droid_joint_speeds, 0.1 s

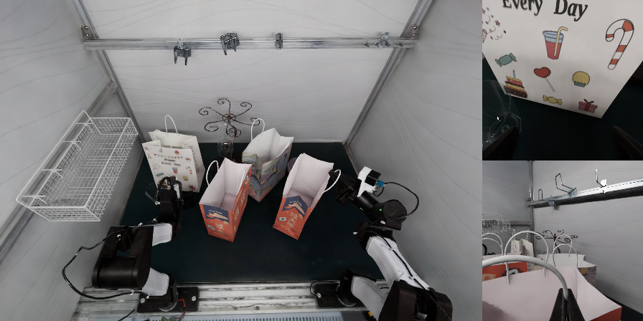R joints -17 57 23 61 -57 21, 291 -245 335, 71 66 25, 68 -74 4, 3. L joints -2 86 23 37 -7 -3, 383 318 92, 89 10 -44, 11 -99 1, 94. Camera -124 65 890, 65 -2 -76, -2 -100 1

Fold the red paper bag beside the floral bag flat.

[0.02, -0.01, 0.01, -0.06, 0.01, -0.08, 1.00, 0.00, 0.00, 0.00, 0.00, 0.00, 0.00, 0.00]
